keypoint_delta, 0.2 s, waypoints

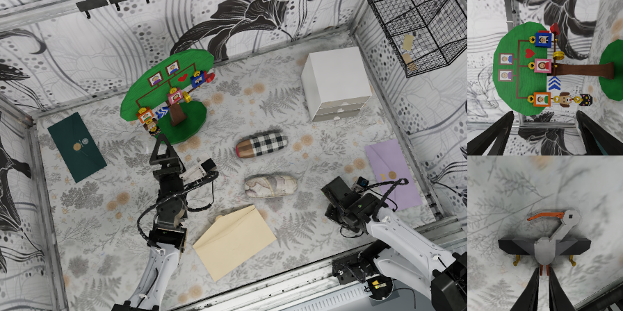R 319 1092 137, 8 99 11, 86 -2 -51, 16. L -170 872 285, -18 1 98, 3 100 -1, 91. Camera 1112, 0 96 28, 100 0 0

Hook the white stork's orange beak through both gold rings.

R501492500511500493484501509 L496490461530496506479494495
